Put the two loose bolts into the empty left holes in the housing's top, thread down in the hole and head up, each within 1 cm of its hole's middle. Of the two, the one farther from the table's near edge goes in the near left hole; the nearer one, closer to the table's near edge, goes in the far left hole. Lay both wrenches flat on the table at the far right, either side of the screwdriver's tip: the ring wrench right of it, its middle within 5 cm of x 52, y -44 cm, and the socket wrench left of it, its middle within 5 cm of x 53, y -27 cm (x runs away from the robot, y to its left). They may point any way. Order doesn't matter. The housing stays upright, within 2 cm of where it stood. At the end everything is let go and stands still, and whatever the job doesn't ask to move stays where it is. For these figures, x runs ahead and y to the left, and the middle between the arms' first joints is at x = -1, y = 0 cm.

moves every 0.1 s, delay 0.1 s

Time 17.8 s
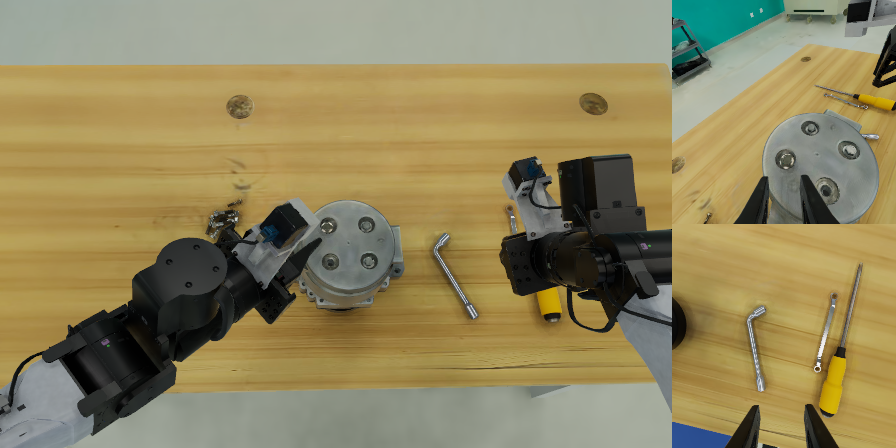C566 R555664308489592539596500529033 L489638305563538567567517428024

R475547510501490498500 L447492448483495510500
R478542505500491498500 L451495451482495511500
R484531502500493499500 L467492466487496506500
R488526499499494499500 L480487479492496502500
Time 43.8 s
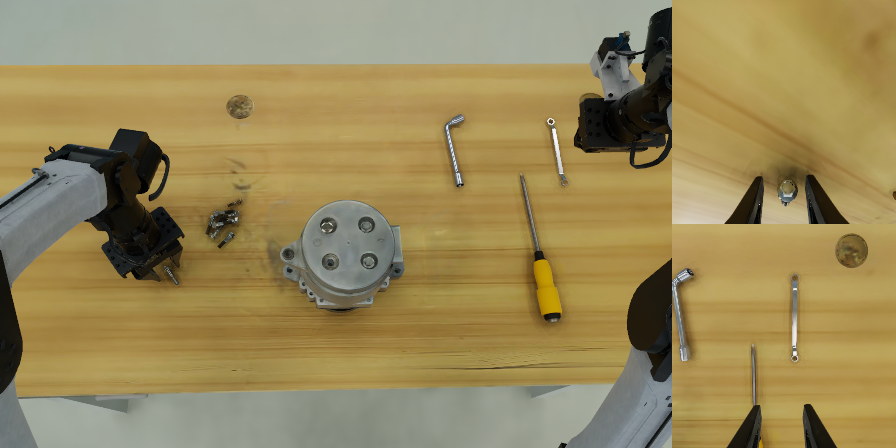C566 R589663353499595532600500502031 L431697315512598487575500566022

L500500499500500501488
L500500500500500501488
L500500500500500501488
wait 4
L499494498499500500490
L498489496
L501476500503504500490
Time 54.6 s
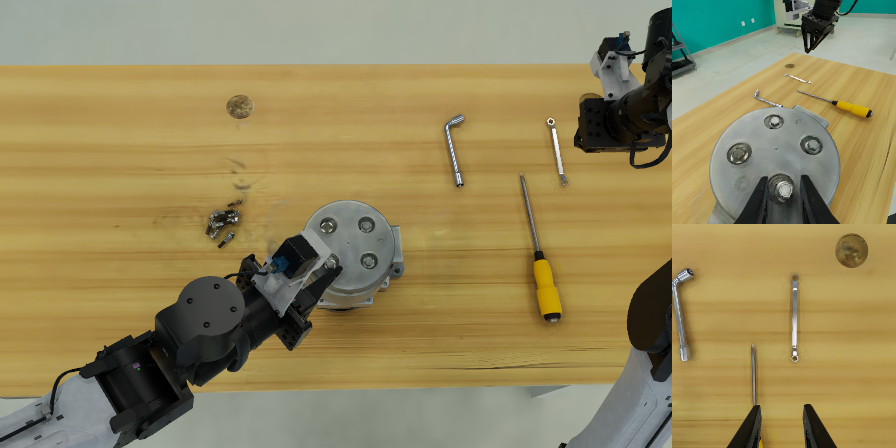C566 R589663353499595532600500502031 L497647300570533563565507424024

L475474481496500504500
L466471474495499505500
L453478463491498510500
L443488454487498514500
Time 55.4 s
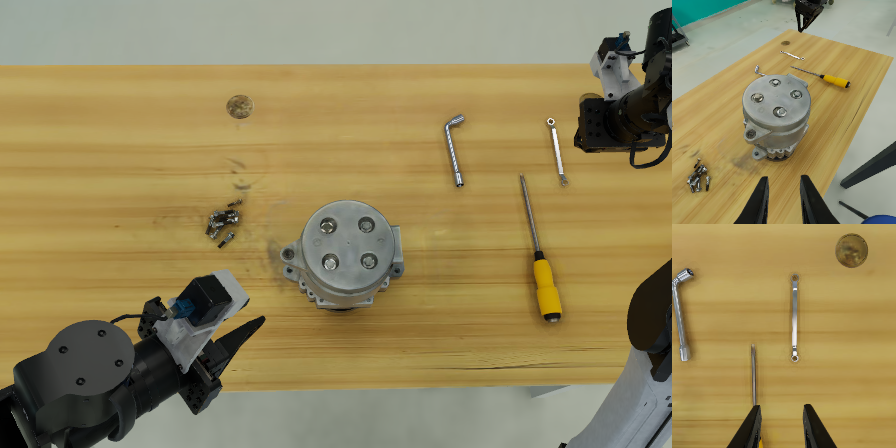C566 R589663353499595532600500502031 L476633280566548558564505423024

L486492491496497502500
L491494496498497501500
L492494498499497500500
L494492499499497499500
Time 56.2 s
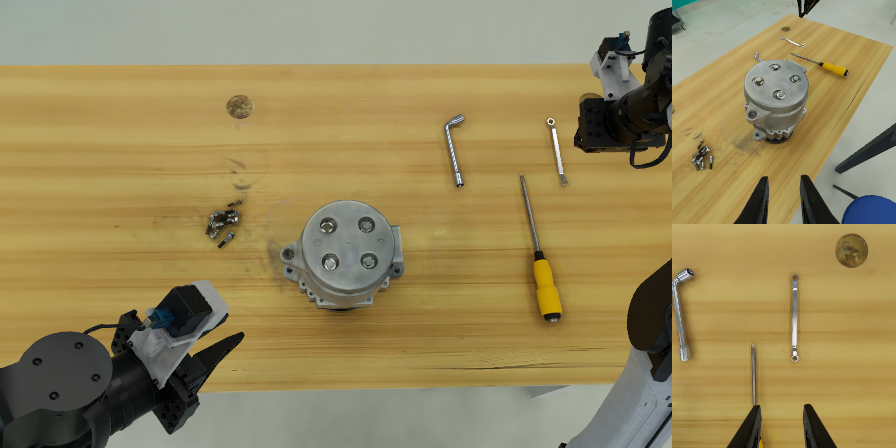C566 R589663353499595532600500502031 L472632277564553557565504424024

L499497500
hold
hold
hold
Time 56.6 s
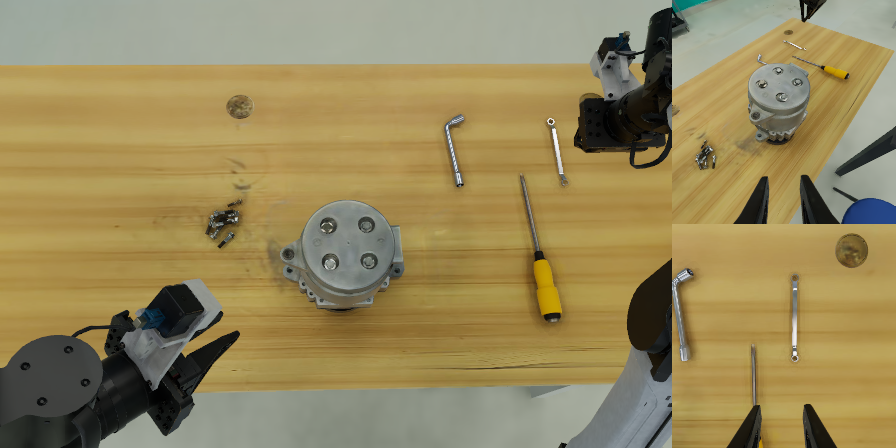C566 R589663353499595532600500502031 L471631277563552558566504425024

hold
hold
hold
hold
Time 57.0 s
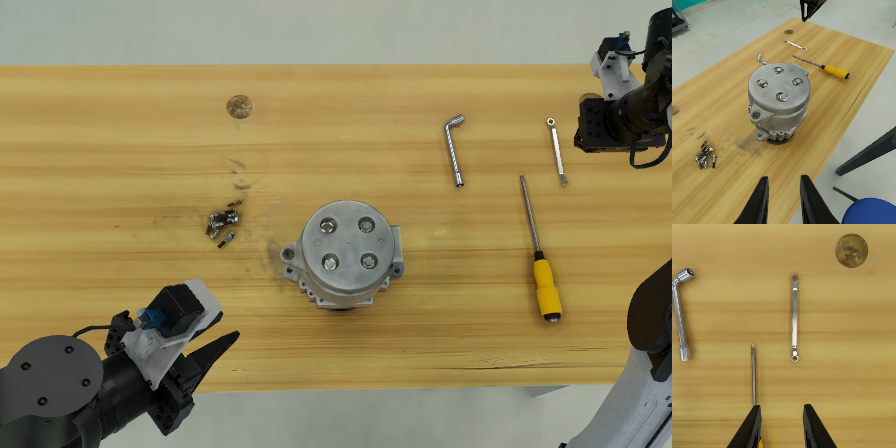C566 R589663353499595532600500502031 L471631277563552558566504425024

hold
hold
hold
hold
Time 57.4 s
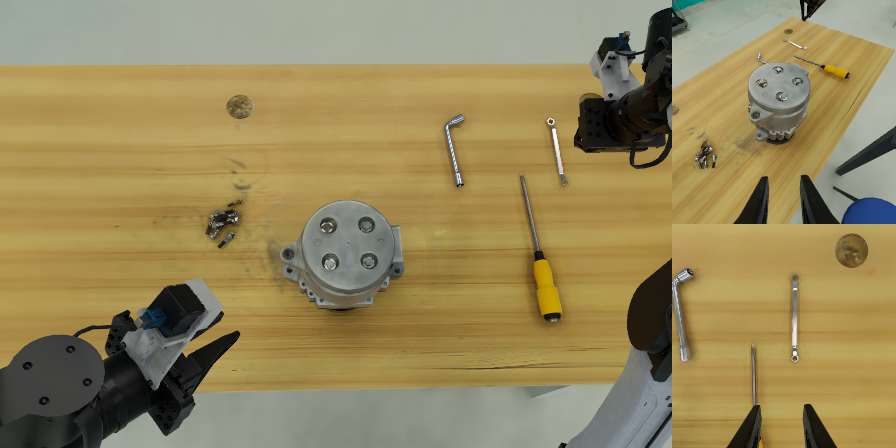C566 R589663353499595532600500502031 L471631277563552558566504425024

hold
hold
hold
hold
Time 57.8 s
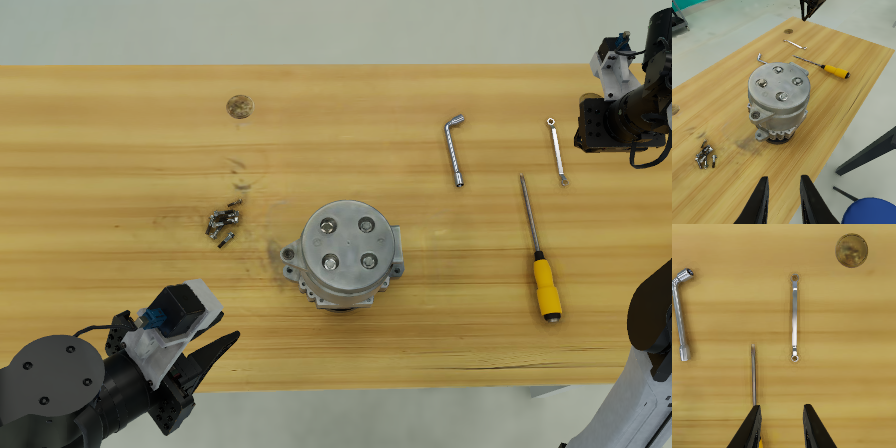C566 R589663353499595532600500502031 L471631277563552558566504425024

done
